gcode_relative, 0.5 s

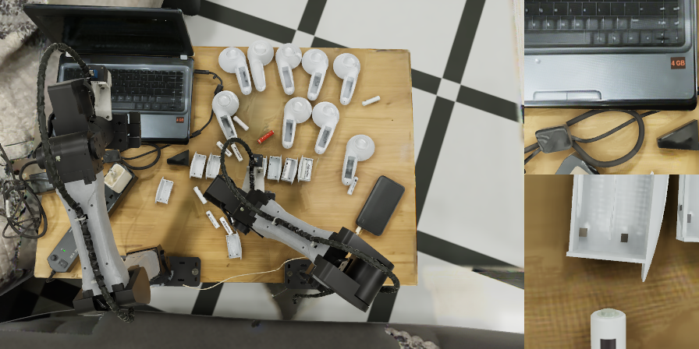R 174 -24 35, 32 -4 -95, -8 -100 1, 10. L 277 248 306, 48 2 -88, -1 -100 -2, 93. Camera -17 -50 1263, 20 1 -98, 2 -100 0

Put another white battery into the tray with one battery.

T1 G91 G1 X30.2 Y-53.1 Z26.7 A2.2 B14.7 C-2.9 S5.2
